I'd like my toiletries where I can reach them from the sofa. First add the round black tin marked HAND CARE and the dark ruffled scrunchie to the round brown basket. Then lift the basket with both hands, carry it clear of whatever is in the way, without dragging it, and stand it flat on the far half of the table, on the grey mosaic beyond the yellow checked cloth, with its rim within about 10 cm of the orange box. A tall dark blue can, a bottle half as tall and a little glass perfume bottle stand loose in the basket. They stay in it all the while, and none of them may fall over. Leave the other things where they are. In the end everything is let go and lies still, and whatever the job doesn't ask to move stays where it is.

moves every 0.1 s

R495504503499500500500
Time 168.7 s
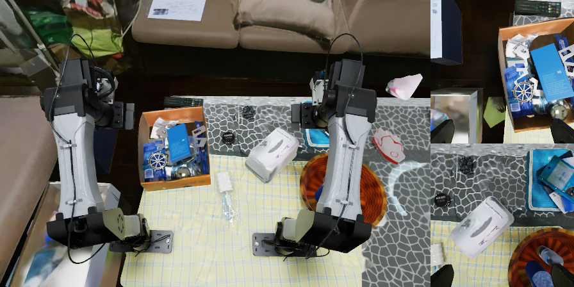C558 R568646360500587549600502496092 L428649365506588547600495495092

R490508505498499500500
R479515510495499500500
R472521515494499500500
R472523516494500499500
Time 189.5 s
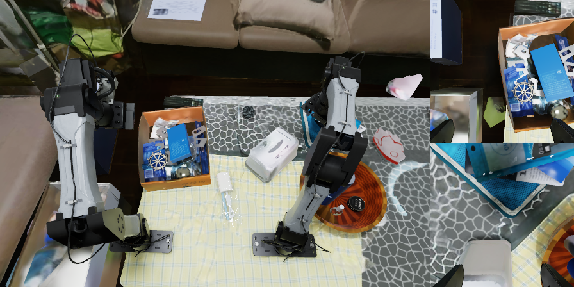C558 R588679383512598517562506422073 L428649365506588547600495495092

R472509523500491498505
R470508525500490497505
R462508529500489497500
R470508524500491498500
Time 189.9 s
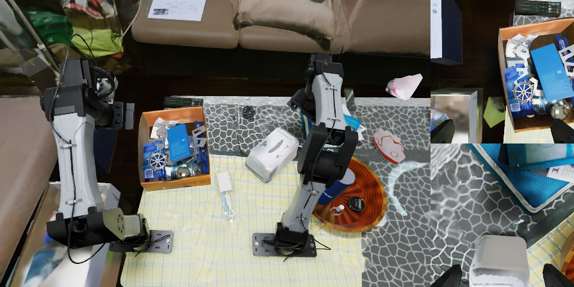C558 R578680389511598519571506429078 L428649365506588547600495495092

R470509523499492498500
R469508524500491498500
R461510527500489498500
R468510521499491498500
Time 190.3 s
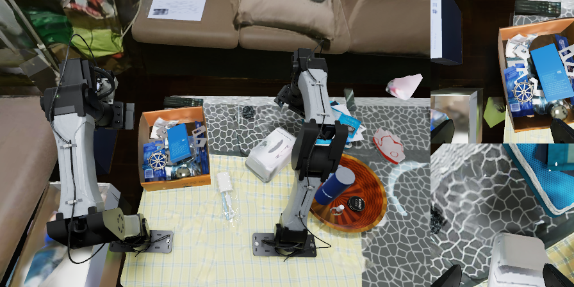C558 R568681396510597521578506437078 L428649365506588547600495495092

R469510521499491498500
R467509523499490497500
R460510524499488497500
R467511519498490497500
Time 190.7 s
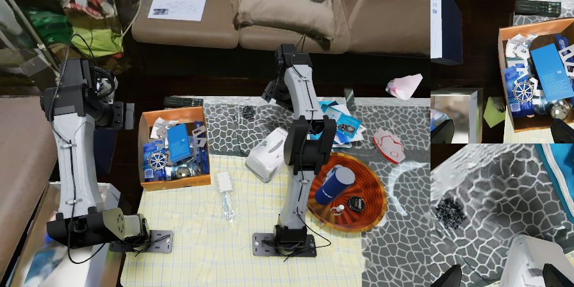C558 R558681403509597524584506445078 L428649365506588547600495495092

R468512518498490498505
R467512520498490497505
R460513524499488497500
R466514518498490497500
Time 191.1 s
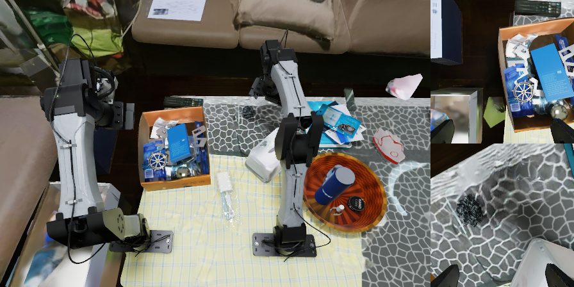C558 R548682409507597525589505454082 L428649365506588547600495495092

R469521517498491497500
R471527519499491497500
R468532522499491497500
R474528517498492498500
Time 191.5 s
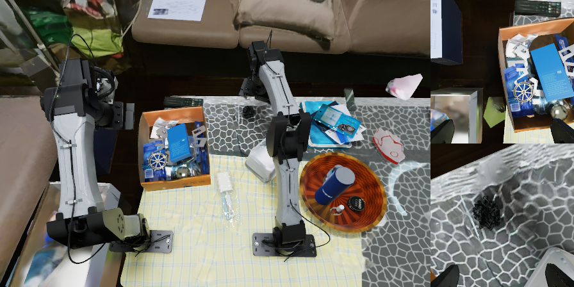C558 R540687415506597524592504462082 L428649365506588547600495495092

R483530513499495498500
R491530510499497498500
R493533507
R494535502496499498500
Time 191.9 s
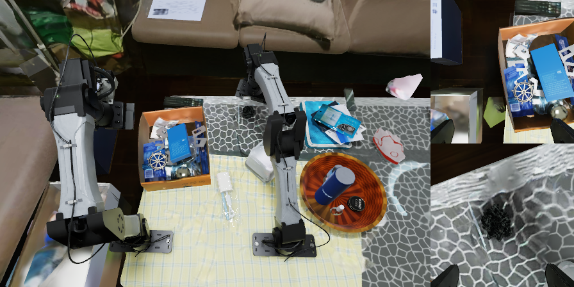C558 R538692418506596527593505464082 L428649365506588547600495495092

R494535501496499498500
R495532501496499498500
R495527499496499498500
R495526500496499498500
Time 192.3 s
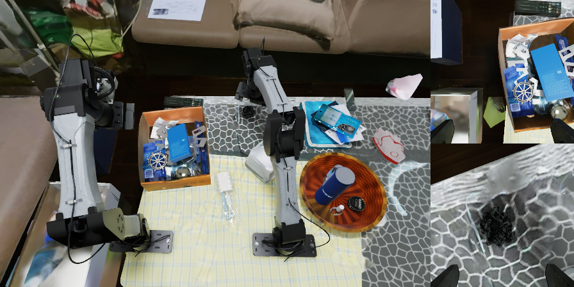C558 R538695419506596527593505464082 L428649365506588547600495495092

R495527500496499498500
R495529500496499498500
R495531499496499498500
R495530499495499498500
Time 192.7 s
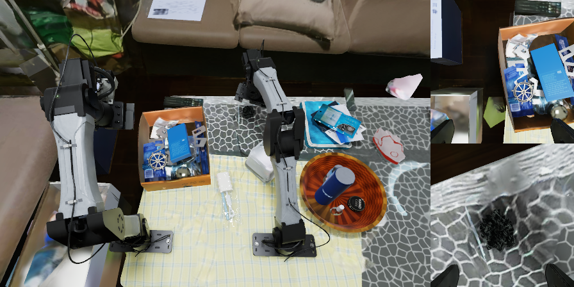C558 R538698420505596528593505464082 L428649365506588547600495495092

R495526498495499498500
R495522499496499498500
R495521499496499498500
R495520499496499498500
R495520499496499498500
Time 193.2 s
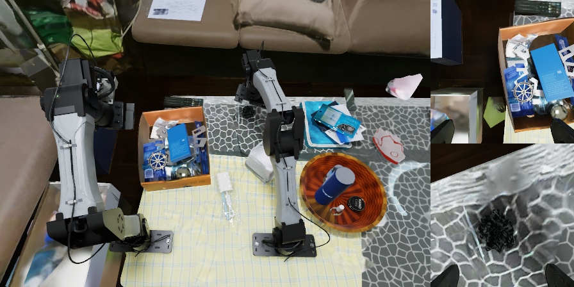C558 R538699420506596527593505464082 L428649365506588547600495495092

R495520499496499498500
R495519499497499498500
R495519499497499498500
R495516499497499498500
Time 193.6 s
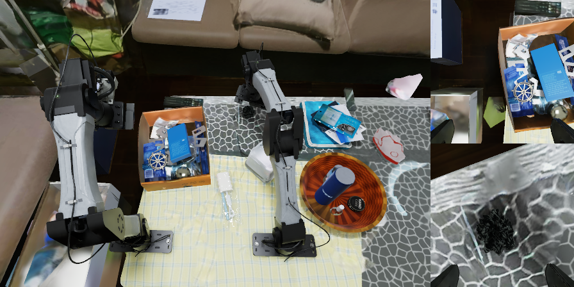C558 R538700420506596526593504464082 L428649365506588547600495495092

R495514499498499498500
R495514499498499498500
R495513499
R495513499
R495513499
R495513499
R495513499
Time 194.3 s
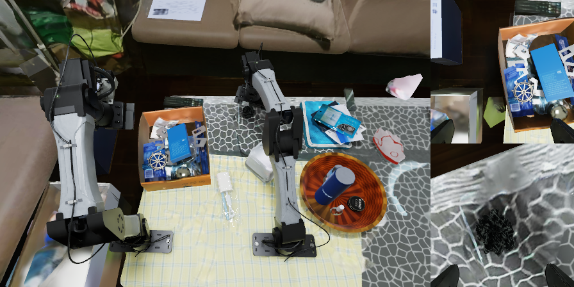C558 R538701420507596525593503464082 L428649365506588547600495495092

R495511499
R498507499
R500503500
hold
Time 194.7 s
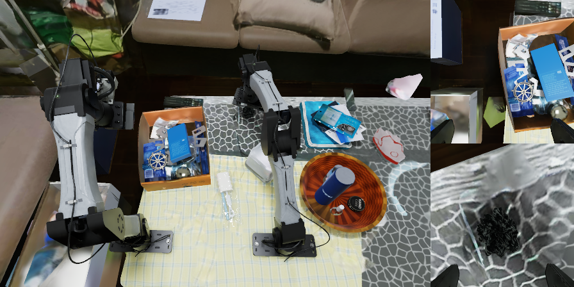C558 R537703420507597524594502465082 L428649365506588547600495495092

hold
R501505502
R501509505
R501520509
R501529513
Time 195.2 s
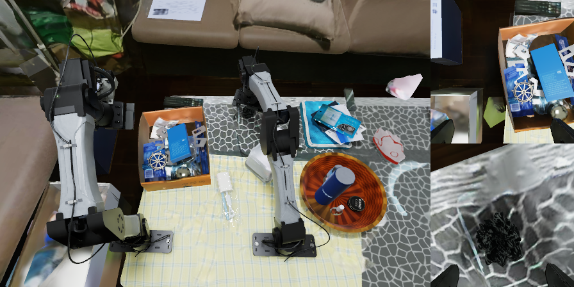C558 R536708421507597523594501465082 L428649365506588547600495495092

R502529513
R502524511
R502512509502500501494
R503508506501500501494
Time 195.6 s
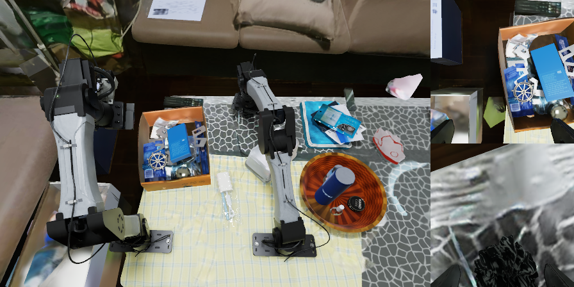C558 R536716424507597524594502465078 L428649365506588547600495495092

R504506502499500500460
R504506500499500500460
R504503501500500500463
R504501501500500500475
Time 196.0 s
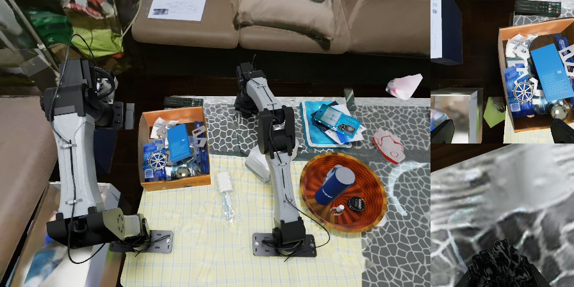C558 R536717425507597525594502465046 L428649365506588547600495495092

R505501500499500500475
R505501500499500500475
R506495499
R507488498500501501490
R510470496501502501490
R512451495503503501490
R518431493506504502490
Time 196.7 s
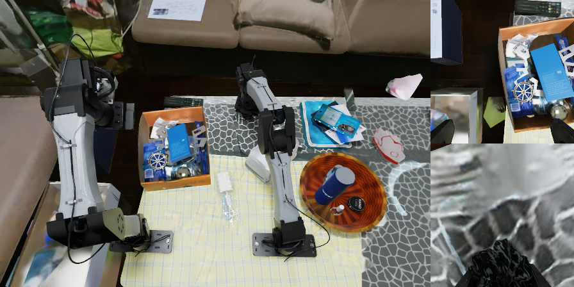C558 R536716421508598519594499465046 L428649365506588547600495495092

R525412496511505503490
R522420503512505504490
R533427495512506504490
R541440485510506505490
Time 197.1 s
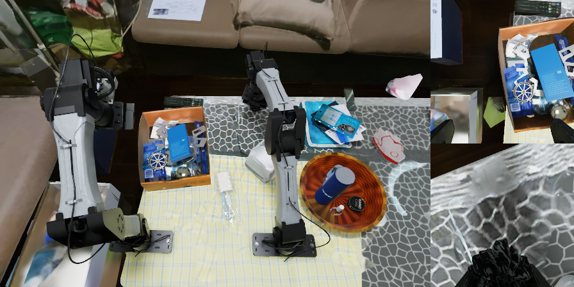C558 R542700419508597524592502461046 L428649365506588547600495495092

R546452476507506505490
R546459476506505505490
R541466477506504505490
R526475483505502505490
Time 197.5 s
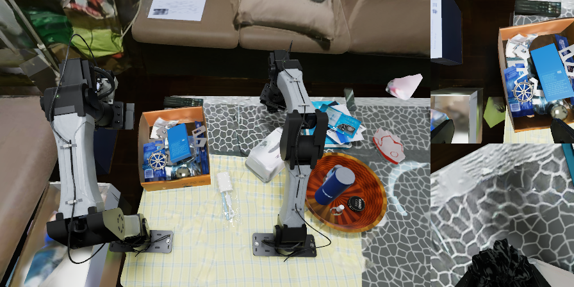C558 R558692410508596526589506454046 L428649365506588547600495495092

R525477483504501505490
R529476481505502505490
R536475477505503505490
R528473483506502504490
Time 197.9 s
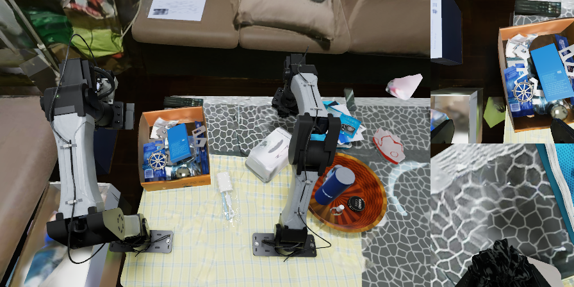C558 R566691404506597525587508451046 L428649365506588547600495495092

R527473484507502504490
R528476482506502504490
R534477476505502504490
R528477482506502503490
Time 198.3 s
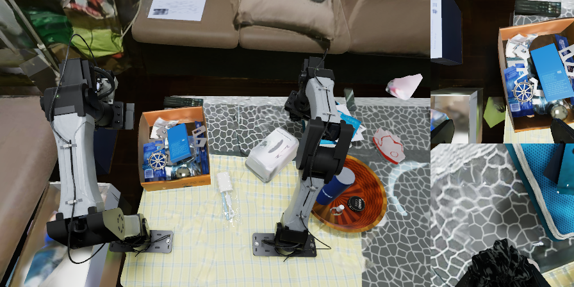C558 R576689398504596526585510448046 L428649365506588547600495495092

R527477482506501503490
R527477481506501504490
R532478476506502505490
R526479481506502503490
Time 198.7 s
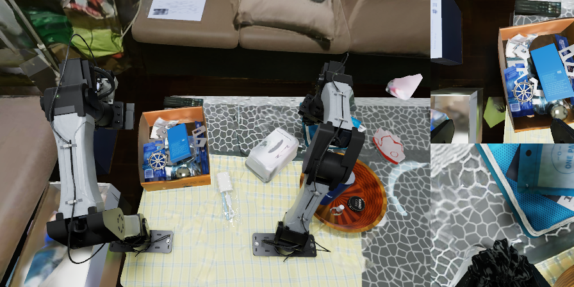C558 R588687391504596527582513444046 L428649365506588547600495495092

R523479479506501503490
R524480477506501504490
R529479473506502505490
R523480478505502503490
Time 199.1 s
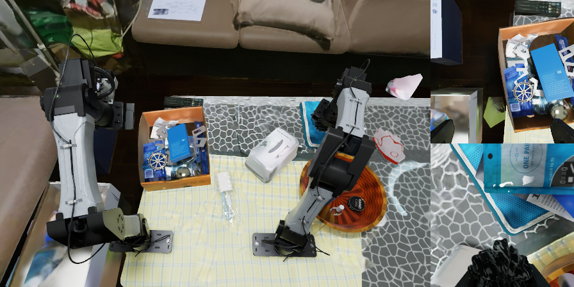C558 R598685384502596529579516440046 L428649365506588547600495495092

R520481476505501504490
R520483473504501504490
R525483468504502505490
R519482475505502503490
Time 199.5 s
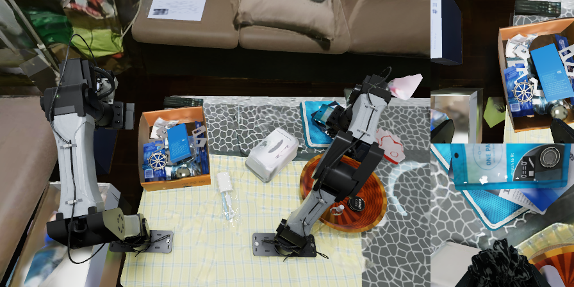C558 R605685377500596528576518438046 L428649365506588547600495495092

R517483474505501504490
R517483471505501504490
R522484465505503505490
R515484473505502503490
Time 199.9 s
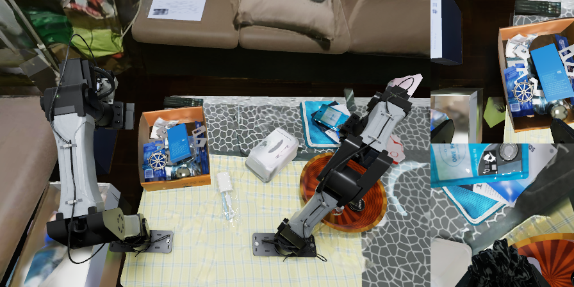C558 R615685366498596528572521434046 L428649365506588547600495495092

R512485473505501503490
R513486470505502504490
R517486464505503505490
R513486472505502503490
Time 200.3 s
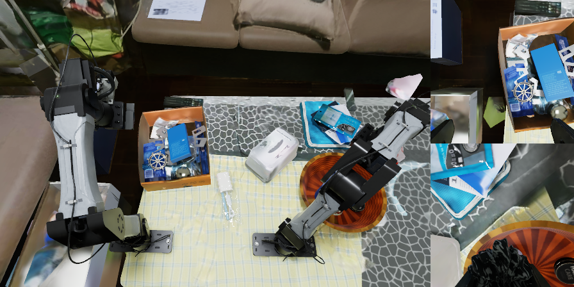C558 R621685356495596528567524430046 L428649365506588547600495495092

R510488473505501503490
R510491471505502504490
R513493465505503505490
R510493473505502503490
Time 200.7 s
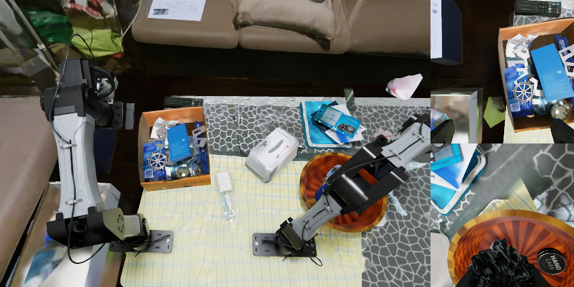C558 R626685347493595529564527428046 L428649365506588547600495495092

R502499480504500503490
R496504484504499503490
R494506484503499503490
R497503486504500501490
